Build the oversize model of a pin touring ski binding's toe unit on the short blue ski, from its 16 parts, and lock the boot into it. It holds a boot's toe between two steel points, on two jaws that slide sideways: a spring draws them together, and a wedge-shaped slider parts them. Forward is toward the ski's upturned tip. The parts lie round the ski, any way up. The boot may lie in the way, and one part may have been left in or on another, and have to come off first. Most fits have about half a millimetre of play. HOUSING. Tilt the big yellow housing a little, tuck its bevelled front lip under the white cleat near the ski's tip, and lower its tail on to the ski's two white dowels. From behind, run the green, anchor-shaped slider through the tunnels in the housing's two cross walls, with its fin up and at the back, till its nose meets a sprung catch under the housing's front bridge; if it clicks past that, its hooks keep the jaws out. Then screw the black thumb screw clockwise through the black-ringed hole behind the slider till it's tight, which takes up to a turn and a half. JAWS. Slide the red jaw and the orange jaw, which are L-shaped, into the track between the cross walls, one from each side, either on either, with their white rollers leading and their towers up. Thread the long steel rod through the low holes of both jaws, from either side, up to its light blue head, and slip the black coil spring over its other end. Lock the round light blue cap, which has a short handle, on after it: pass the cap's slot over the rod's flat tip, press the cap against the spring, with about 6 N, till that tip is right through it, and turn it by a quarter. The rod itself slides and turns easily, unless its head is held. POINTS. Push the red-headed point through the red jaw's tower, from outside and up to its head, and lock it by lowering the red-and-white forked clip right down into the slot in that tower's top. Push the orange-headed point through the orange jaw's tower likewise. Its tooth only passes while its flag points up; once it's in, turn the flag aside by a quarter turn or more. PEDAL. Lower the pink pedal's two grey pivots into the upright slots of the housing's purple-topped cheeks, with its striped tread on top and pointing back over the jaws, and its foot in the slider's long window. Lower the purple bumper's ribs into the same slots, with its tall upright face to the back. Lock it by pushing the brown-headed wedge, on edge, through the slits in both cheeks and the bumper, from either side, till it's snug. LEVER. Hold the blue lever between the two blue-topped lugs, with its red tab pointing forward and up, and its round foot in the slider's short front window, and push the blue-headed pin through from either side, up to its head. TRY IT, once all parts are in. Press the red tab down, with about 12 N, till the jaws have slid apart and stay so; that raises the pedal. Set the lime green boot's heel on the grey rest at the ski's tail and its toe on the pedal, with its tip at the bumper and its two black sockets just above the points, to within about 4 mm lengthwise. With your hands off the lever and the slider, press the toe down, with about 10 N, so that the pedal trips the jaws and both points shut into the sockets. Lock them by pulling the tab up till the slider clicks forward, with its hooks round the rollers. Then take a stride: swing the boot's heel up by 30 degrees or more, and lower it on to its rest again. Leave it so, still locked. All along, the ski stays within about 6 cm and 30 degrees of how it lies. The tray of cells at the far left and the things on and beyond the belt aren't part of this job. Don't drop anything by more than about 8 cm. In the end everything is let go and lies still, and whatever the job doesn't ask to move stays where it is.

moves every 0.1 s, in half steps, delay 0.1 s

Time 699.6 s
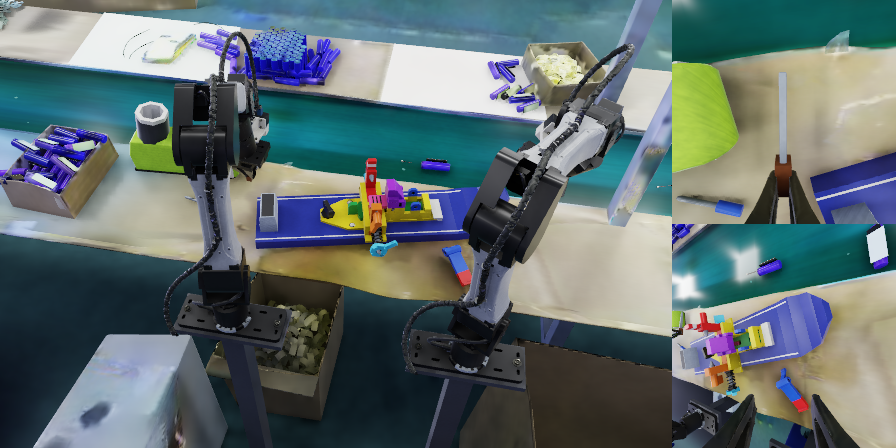C548 R586697452465581547586548482046 L458723494504598521596502471011

L577366438500484498490
L600390414496482499490
L618434397493478497490
L622462395495474497490
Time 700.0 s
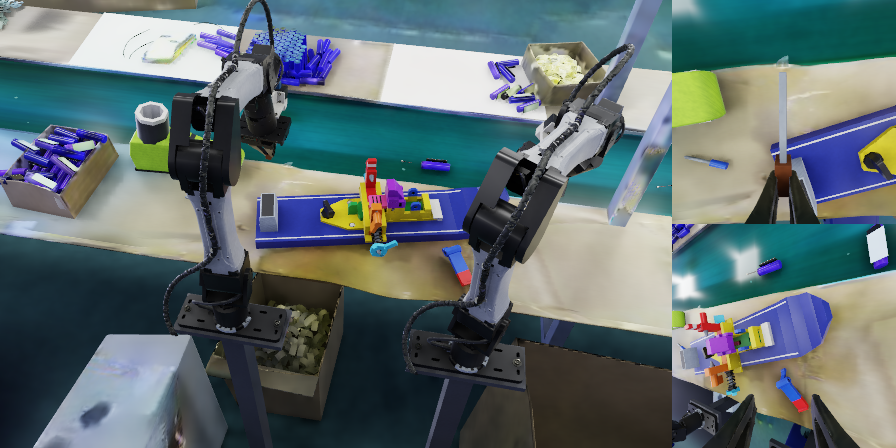C548 R586697452465581547586548482046 L474709485505597522596501473011

L618478399498470498490
L616488399498468500490
L613490406500466500490
L612490410502464500490
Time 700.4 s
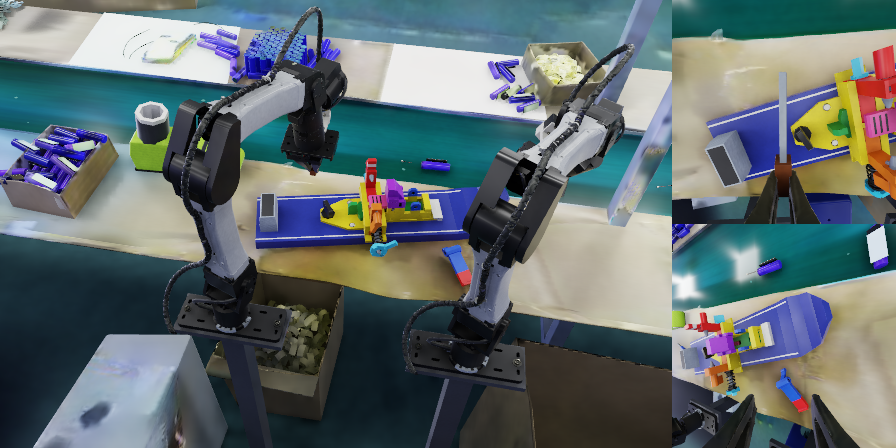C548 R586697452465581547586548482046 L500707466505598522598500479011

L605490421504462499490
L603490432504464499490
L602492436506464499490
L602494436506466499490
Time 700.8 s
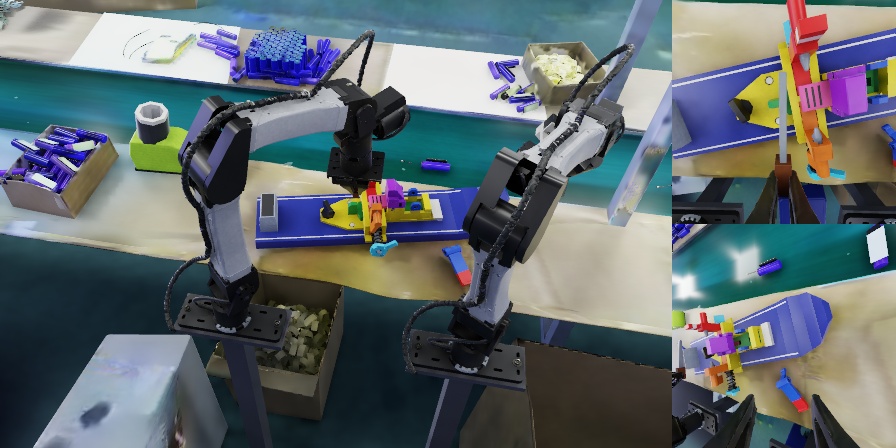C548 R586697452465581547586548482046 L518708454504597523599499487011

L590508442506470501490
L579522449504472501490
L553538466504474501490
L539544478506478501490
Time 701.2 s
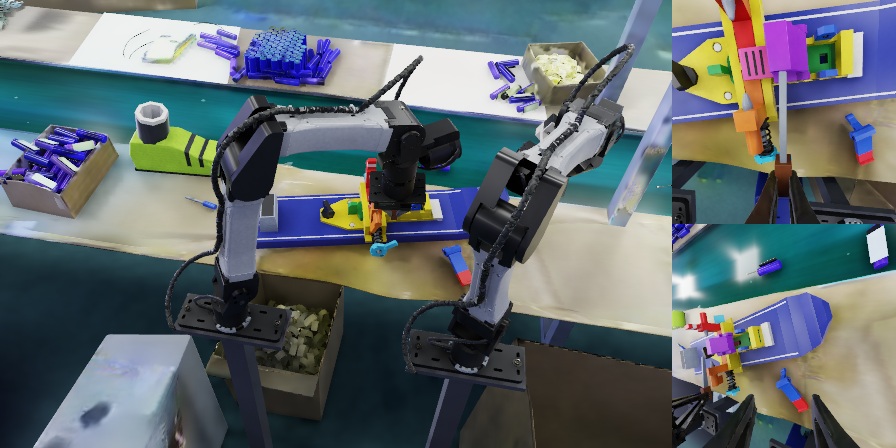C548 R586697452465581547586548482046 L533713443501597523600500497011

L529544490506482499490
L523548494506486499490
L514548500506490501490
L509542503504494501490
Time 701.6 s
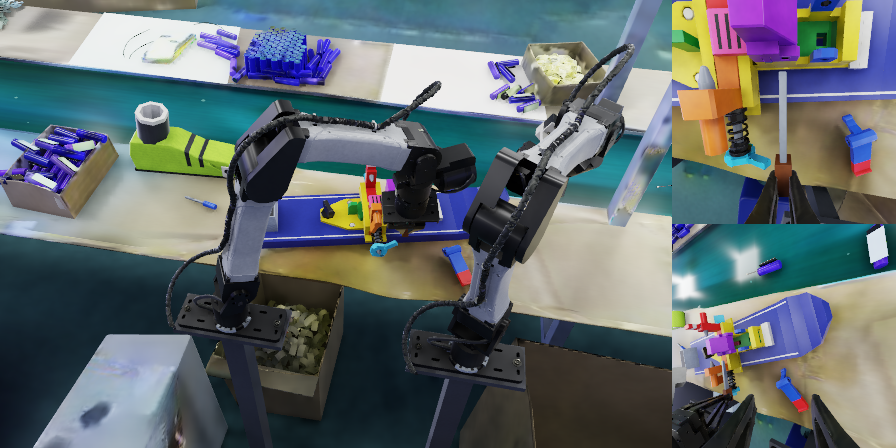C548 R586697452465581547586548482046 L537720440500597524600499504011

L505524505504496501490
L503510506
L501502506
L497502505
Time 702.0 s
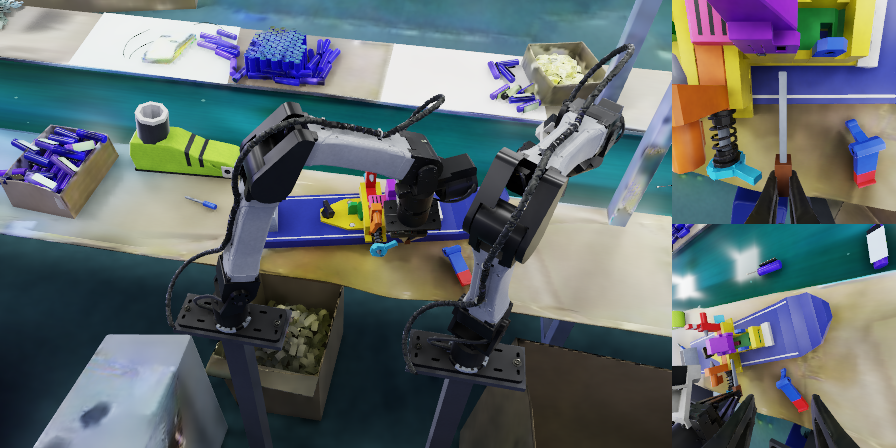C548 R586697452465581547586548482046 L538723440501597525600497506011

L495502505
L494502503505500505490
L494502503
L494500501
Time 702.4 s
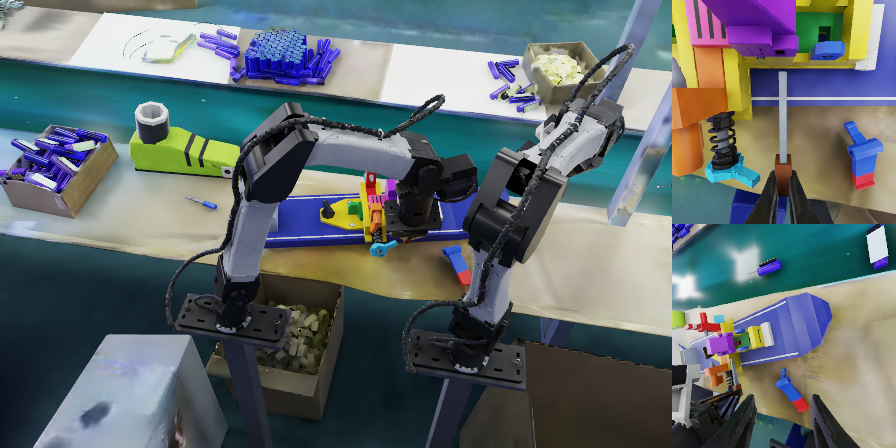C548 R586697452465581547586548482046 L538724441500596527600498506011

L496500501
L496498499
hold
hold
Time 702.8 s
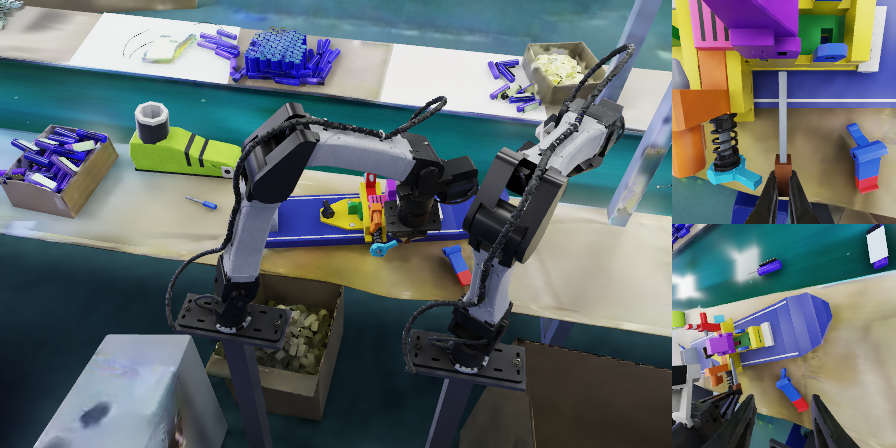C548 R586697452465581547586548482046 L537724441499596527600499506011

hold
hold
hold
hold
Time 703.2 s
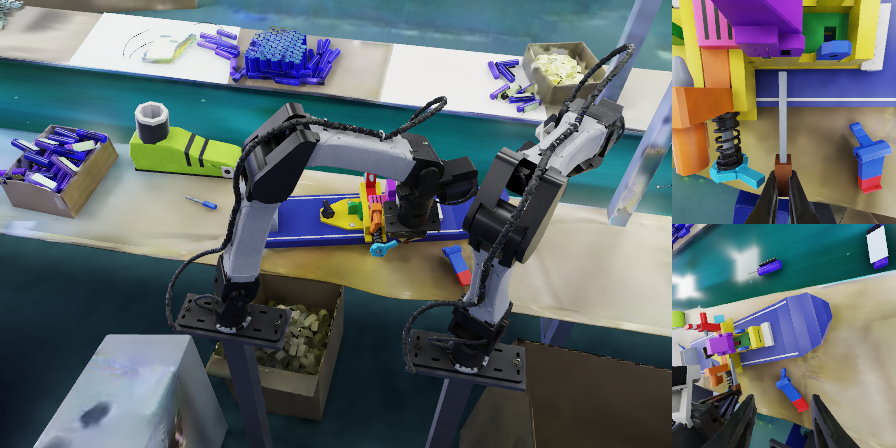C548 R586697452465581547586548482046 L537724441499596527600500506011

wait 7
L501502506498500500490
L500502512
L500502512
L500504510
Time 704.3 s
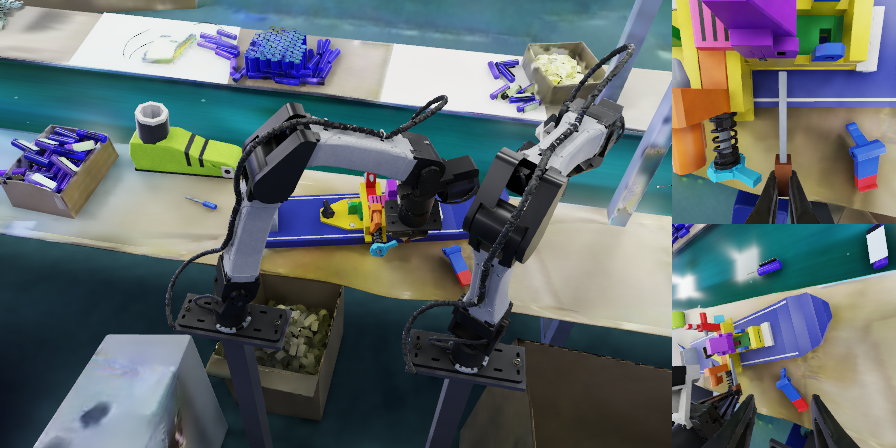C548 R586697452465581547586548482046 L538723441499596527600499506011

L498502512
L498502510
L497502509
L499502504
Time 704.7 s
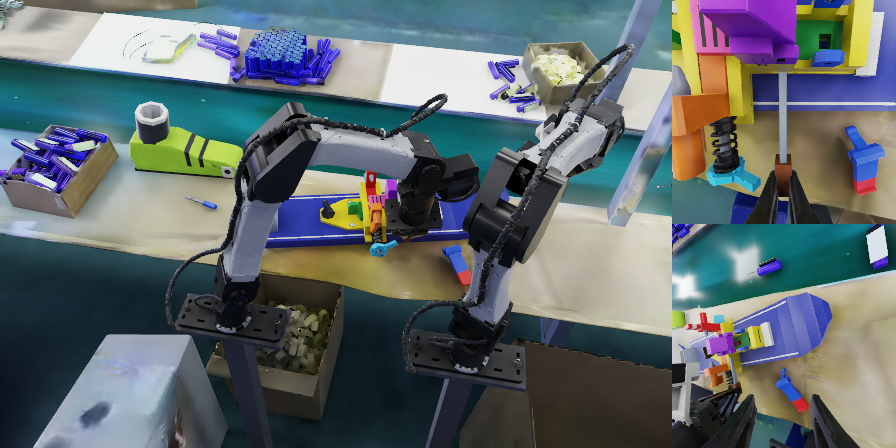C548 R586697452465581547586548482046 L538723442499596527600499506011

L499504504
L499504504
L497504505
L499502504
hold
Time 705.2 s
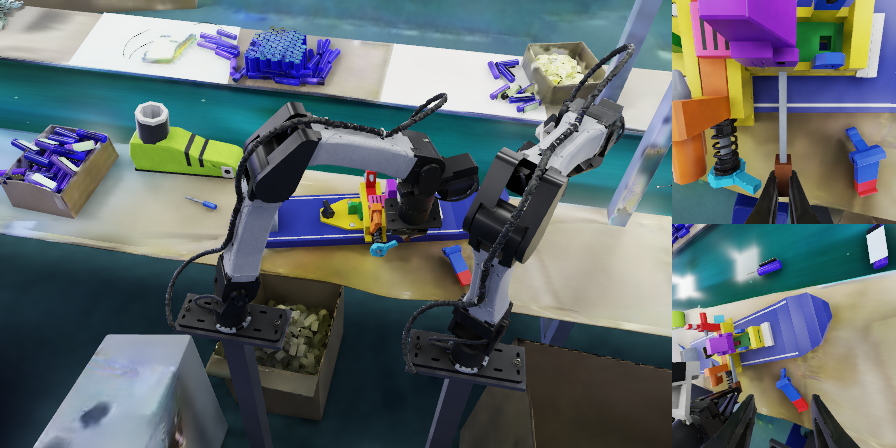C548 R586697452465581547586548482046 L538723443499596527600500506011

hold
hold
hold
hold
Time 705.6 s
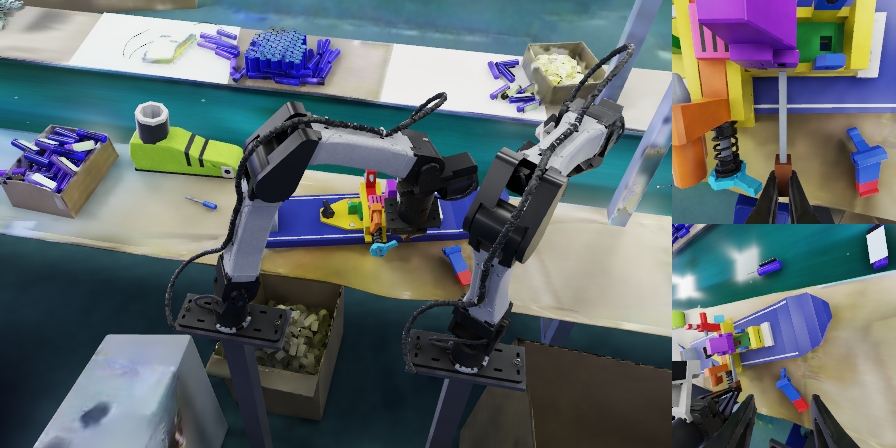C548 R586697452465581547586548482046 L538724443499596526600500505011

hold
L498500502
L499500504
L499500506
L499500504
L501500504
L501500504
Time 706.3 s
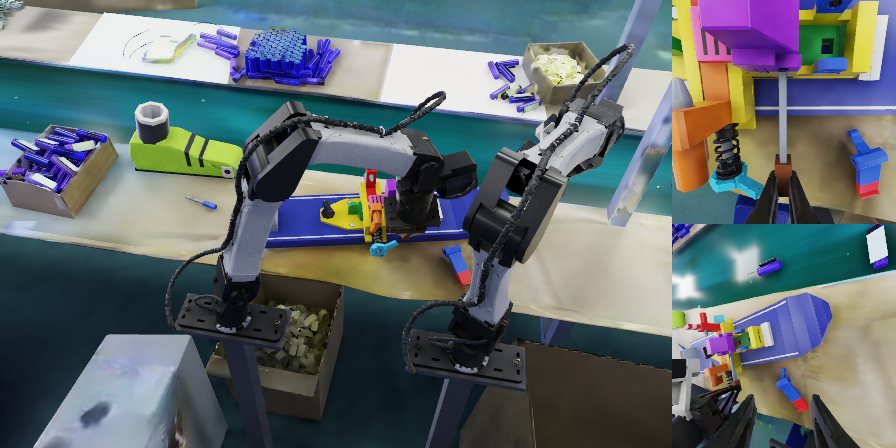C548 R586697452465581547586548482046 L537724443499597526600500505011

L501500506
L501500506
L502500510
L502500512
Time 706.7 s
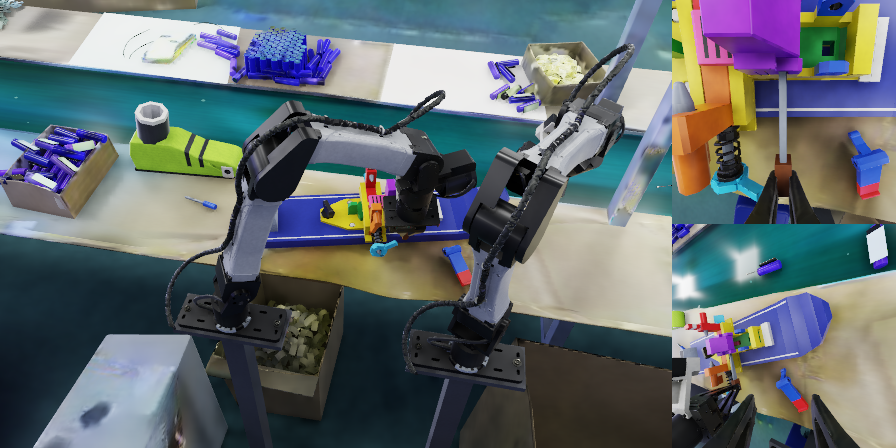C548 R586697452465581547586548482046 L537724444499597526600500505011

L503498518
L501498522504498499490
L501498518
L501498518
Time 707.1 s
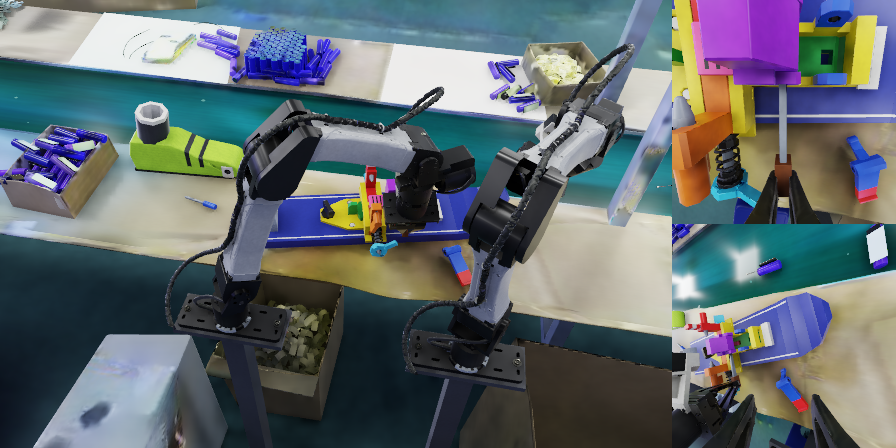C548 R586697452465581547586548482046 L537724446499597525600500506011

L501498520506498499490
L501498520
L499498520
L499498522
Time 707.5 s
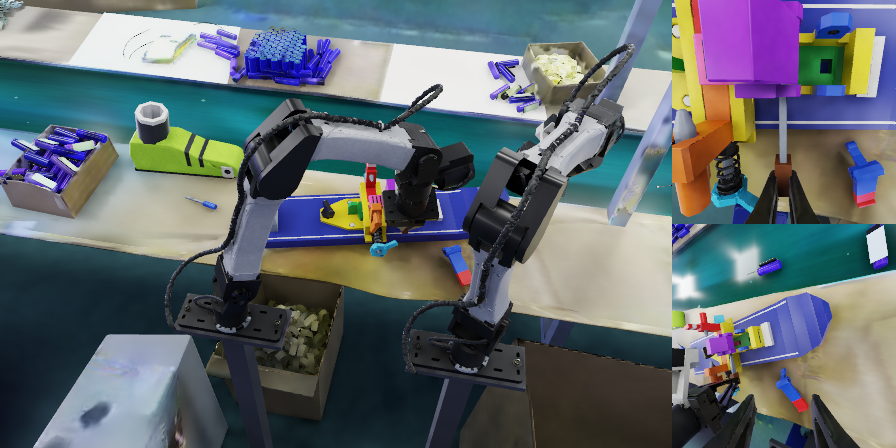C548 R586697452465581547586548482046 L537724448499597526600499506011

L500498526
L500498526
L500498524
L500498524
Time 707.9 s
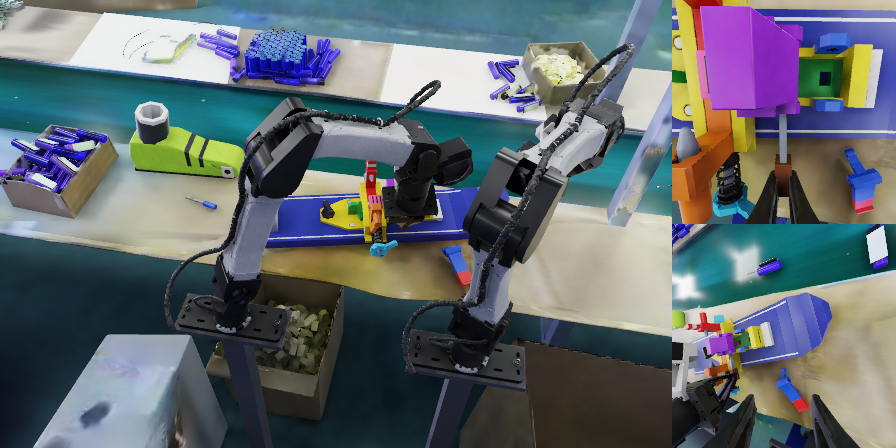C548 R586697452465581547586548482046 L537724451499597526600499507011

L500498524
L500498524
L500498524
L500498524
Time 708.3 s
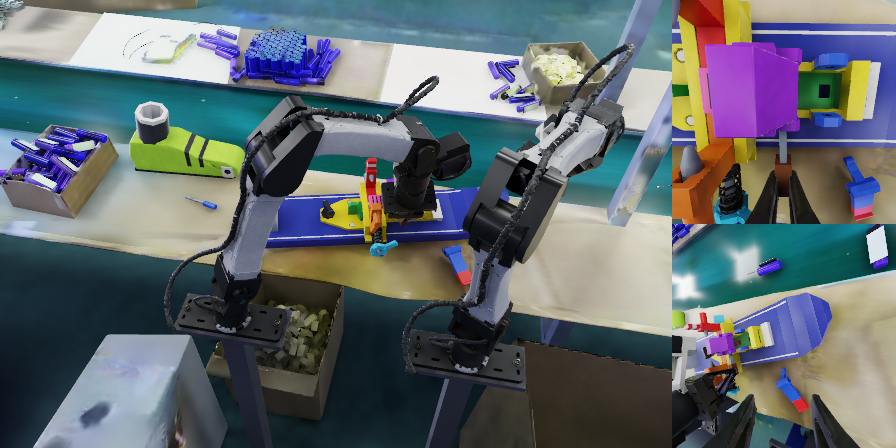C548 R586697452465581547586548482046 L537724454499597526600499507011

L500498524
L499498522
L500498524
L500498524
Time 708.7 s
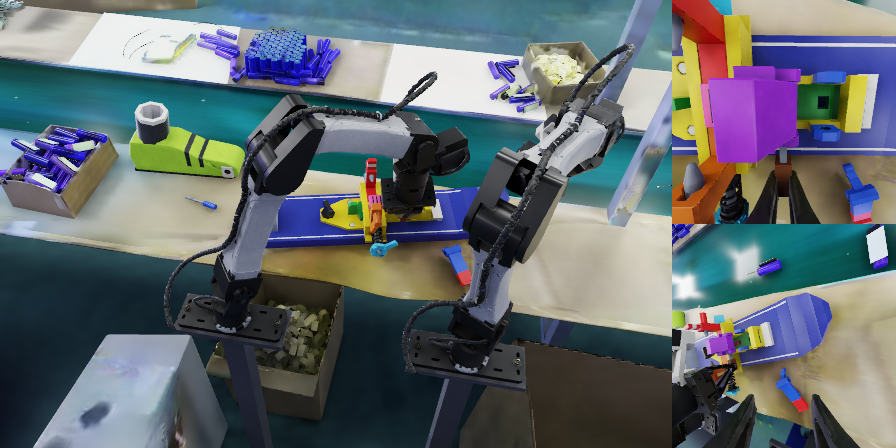C548 R586697452465581547586548482046 L537724457499596526600499506011

L500498524
L500498524
L500496524506500501490
L500494524508498501490
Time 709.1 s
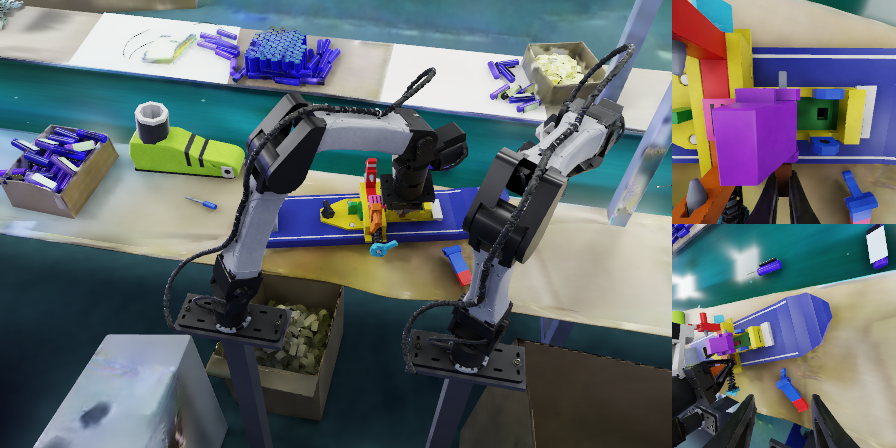C548 R586697452465581547586548482046 L537724459499597526600500506011

L500492526512498498490
L501490530514496498490
L501490530514496498490
L498492529512496500490
L498492529512496500490
L498490529512496500490
L498490529512496500490
L498492529512496500490
L498492527512496498490
L498492527512496498490
L500496512506498499490
L500502500500500500490
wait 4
L500502500500500500514
L500500502500500500510
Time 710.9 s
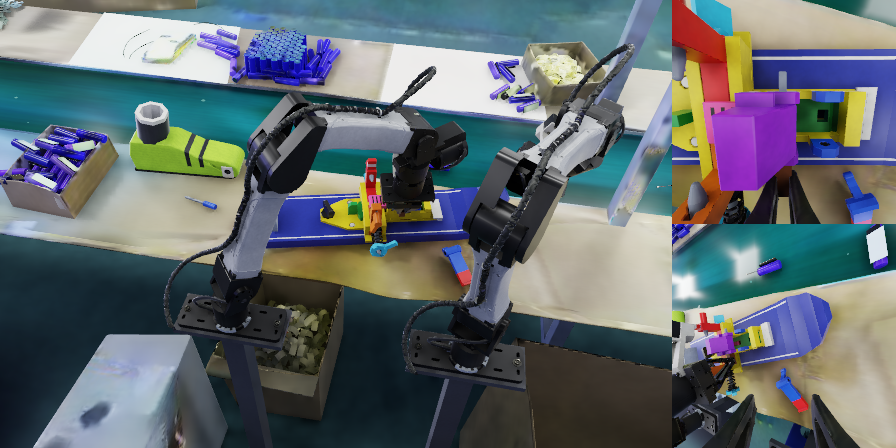C548 R586697452465581547586548482046 L536723460498596527600500506017

L500502500500500500507
L504502487
L504504485
L502504488
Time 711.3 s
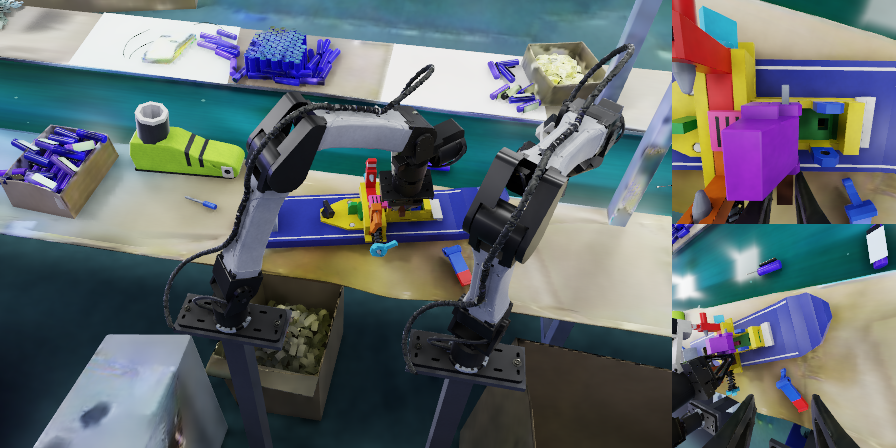C548 R586697452465581547586548482046 L536723461498596528600500507020

L502504488
L500504490
L501502492
L501502492
L503502493
L503502493
L503502493
L501500496
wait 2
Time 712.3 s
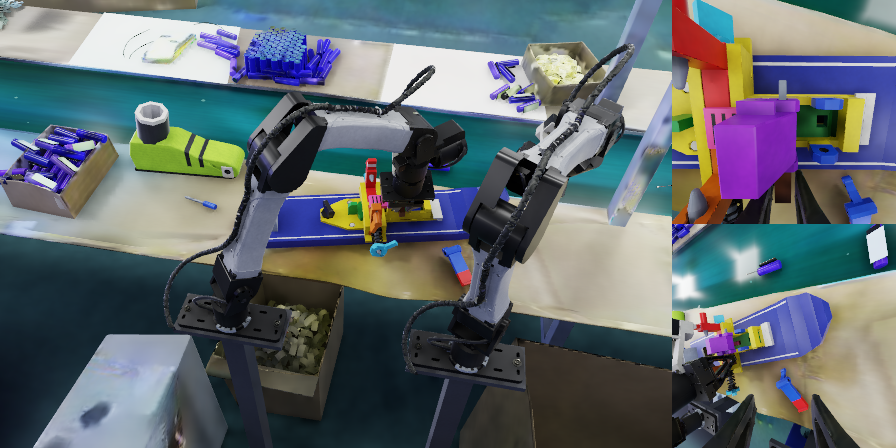C548 R586697452465581547586548482046 L537724460499596527600499506020

hold
R514500498 L499486496500500500540
R530500495 L499472492500500500540
R553500490 L500462490500506500521
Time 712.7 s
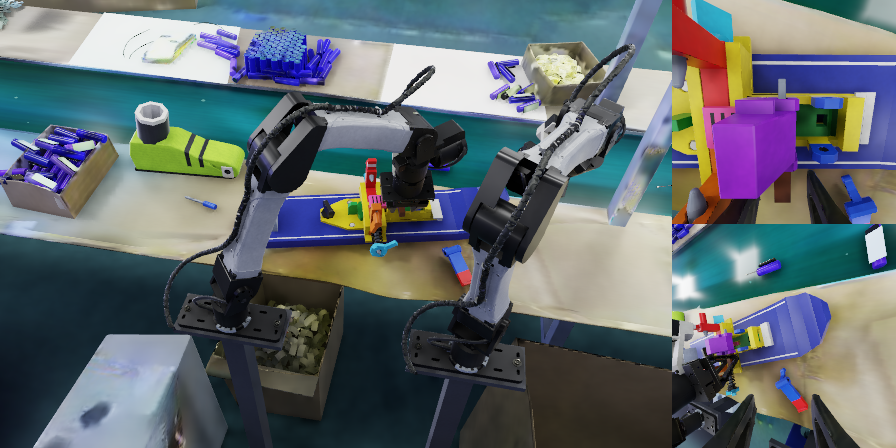C548 R588698452466581548586548481046 L537723460499596526600500506059

R567498486 L502454488500512500500
R564496484500494500500 L504458485500530502500
R556496483502492502500 L506462483501548504500
R534496487502490502500 L511468482501564504500
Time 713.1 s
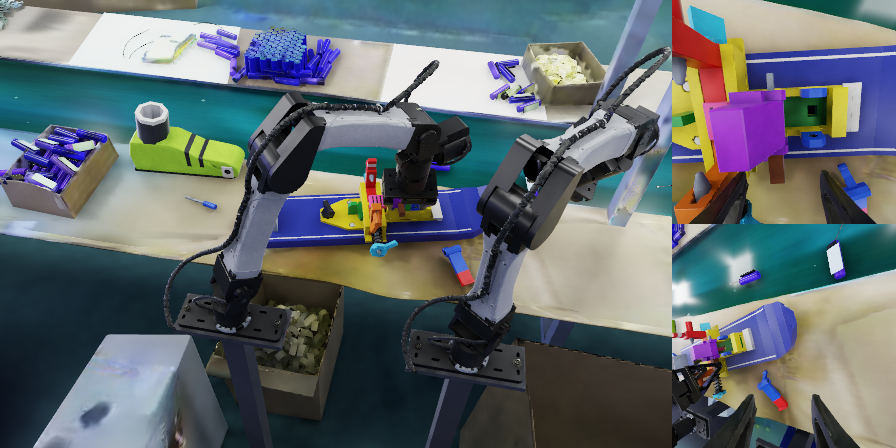C548 R601698451468582548586546478046 L538721458500597525600502495059

R522494487503490504500 L518468483500574502500
R503494493503490504500 L522472485502582500500
R493494497503492506500 L524478484502586500500
R488494498501494506500 L526482484502588498500
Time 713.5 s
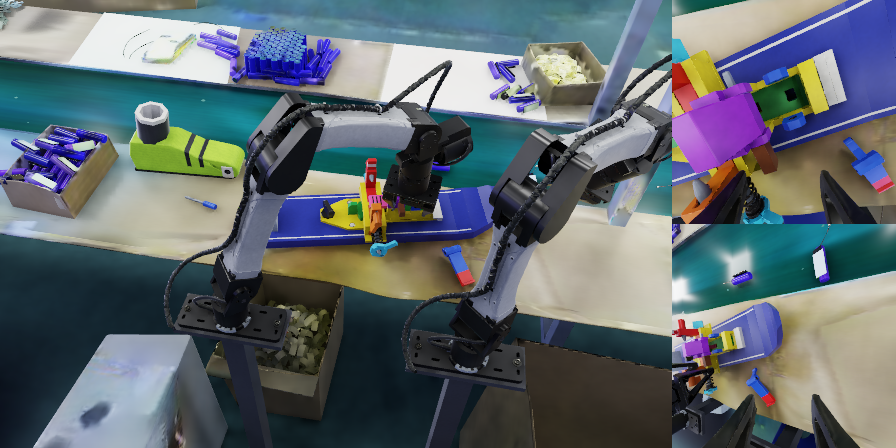C548 R606698449468582547587545481046 L541720455506597522589505454059

R488494500501496506500 L528486484502590500500
R490494500503498506500 L530488483502588498500
R490496500503498506500 L530488485502588498500
R492496501503498506500 L532490483502592498500
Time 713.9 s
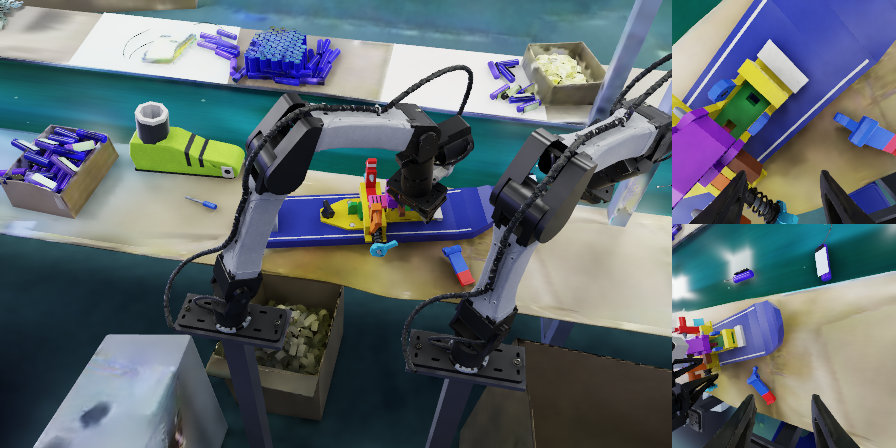C548 R605698449467582547587546482046 L544720453511598517566506425059

R494498501 L534494483502594498500
R496498501 L538498484500604500500
L544500483500610500500
L548506481500622502500
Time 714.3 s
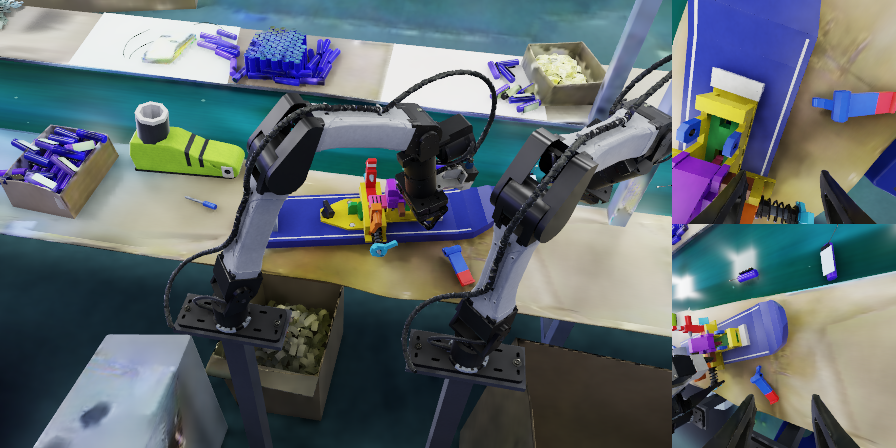C548 R604697449465581548586548483046 L549720451517598510524506403059

L541510476499632504500
L538510470497638507500
L537510466497644509500
L531508465495636509500
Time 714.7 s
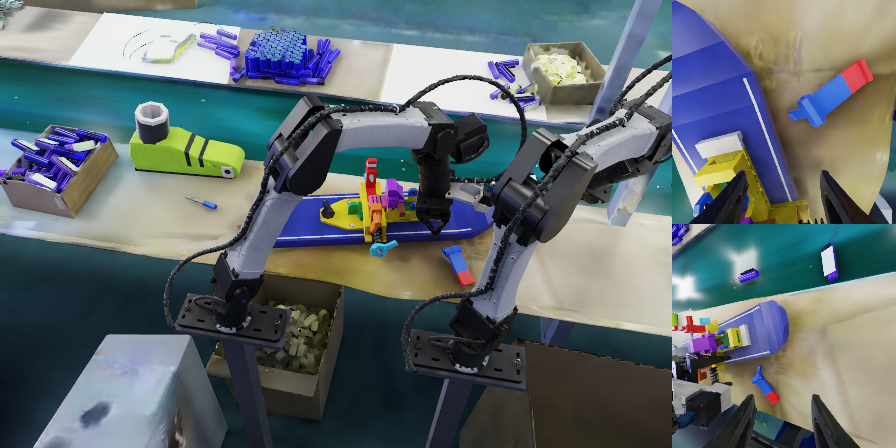C548 R604697449465580548586548483046 L558723449516599499454506412059

L523510464495628509500
L509512466493610509500
L503512467493594509500
L498516472491568507500
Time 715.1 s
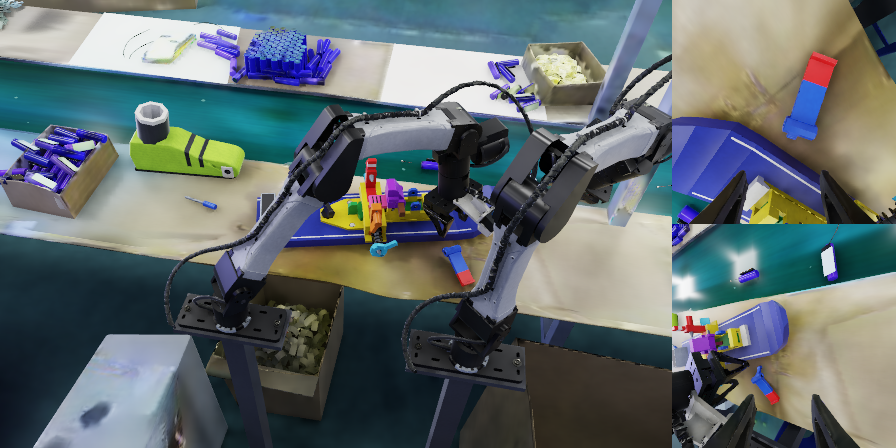C548 R604697449465580548586548483046 L562725447510599493418505444059

L496520474491548507500
L491516479491528505500
L493508483492516503500
L496500486492508501500
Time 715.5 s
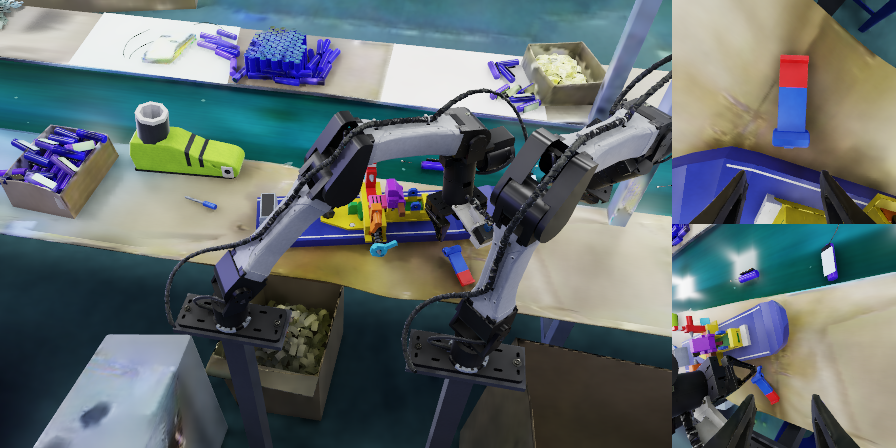C548 R604697449465580548586548483046 L562727446506599491408502460059

L496500486492504501500
L496500486492502501500
L496500486492502501500
L496500488494502501500
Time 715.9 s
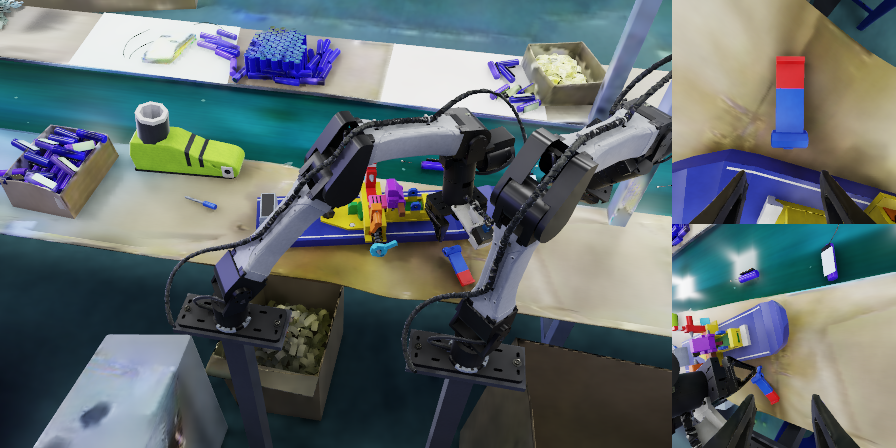C548 R604697449465580548586548483046 L562727445506599489408502462059

L497500492
L497500496
hold
hold
